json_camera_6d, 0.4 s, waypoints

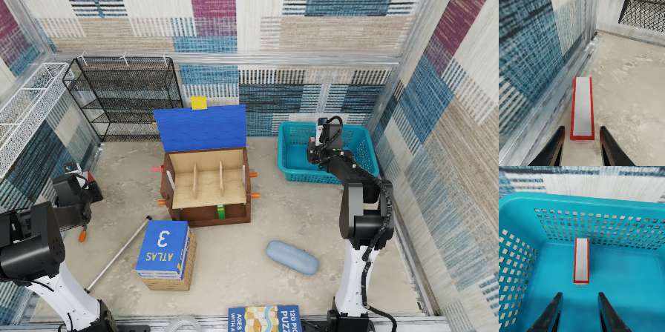R 250 -64 1037, -1 -18 98, 100 -1 0, 35. L -562 74 976, -34 -27 90, 92 -30 25, 35. Camera 876, 0 -63 -78
{"right": {"position": [0.250, -0.064, 1.037], "rotation": [-0.010, -0.983, -0.184, 1.000, -0.011, 0.004], "gripper": 0.035}, "left": {"position": [-0.562, 0.074, 0.976], "rotation": [-0.205, -0.913, -0.353, 0.918, -0.304, 0.254], "gripper": 0.035}}

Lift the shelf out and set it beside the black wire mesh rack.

{"right": {"position": [0.250, -0.064, 1.037], "rotation": [-0.010, -0.983, -0.184, 1.000, -0.011, 0.004], "gripper": 0.036}, "left": {"position": [-0.434, 0.058, 0.857], "rotation": [-0.211, -0.958, -0.194, 0.944, -0.251, 0.215], "gripper": 0.036}}
